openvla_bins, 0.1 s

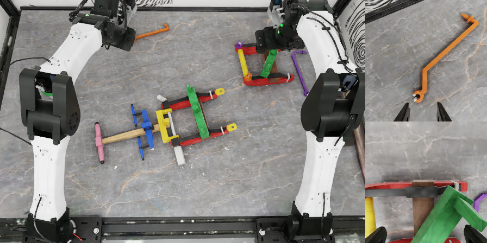R 277 -231 920, -5 9 99, 99 -13 6, 88. L -179 -266 954, 18 -14 97, 92 39 -11, 30. Camera 853, 2 -36 -93

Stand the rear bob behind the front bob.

128 129 134 128 128 128 247 128 128 128 128 128 128 81
